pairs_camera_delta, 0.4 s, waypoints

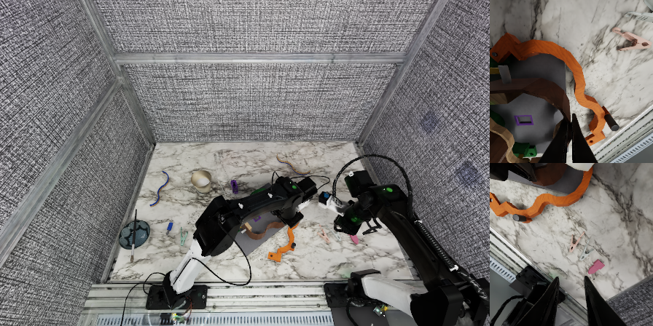R 329 216 761, -13 54 83, 64 -59 48, 33. L 163 224 850, 13 59 80, 60 60 -53, 4. Camera 880, 0 -64 -77

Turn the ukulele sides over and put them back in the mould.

R: position x=+0 y=+0 z=+0 grip=+1 | L: position x=+1 y=+0 z=+0 rotation rx=+0.3 ry=+1.2 rz=+0.0 grip=-4
